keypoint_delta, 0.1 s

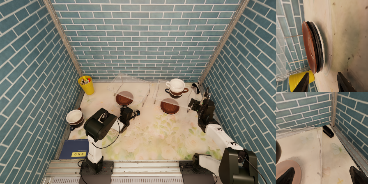R 430 700 506, 27 37 89, 94 8 -32, 96. L -102 852 541, -10 42 90, 3 91 -42, 48. Camera 892, 0 76 65, 100 0 0

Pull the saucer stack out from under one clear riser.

L502497506501492505499500499
